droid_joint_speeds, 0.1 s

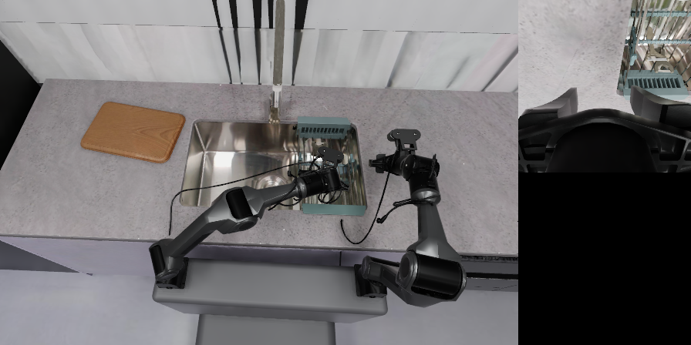R joints -10 70 -52 4 43 -12, 307 -348 361, 57 2 -82, -1 100 1, 58. L joints -66 138 -122 24 64 -56, 299 -164 242, 44 -8 -89, 29 96 6, 25. Camera -193 18 1177, 48 3 -87, 4 -100 -1

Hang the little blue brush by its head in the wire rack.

[0.00, 0.00, 0.00, 0.00, 0.00, -0.01, 0.31, 0.03, 0.10, 0.09, 0.04, -0.14, -0.05, 1.00]
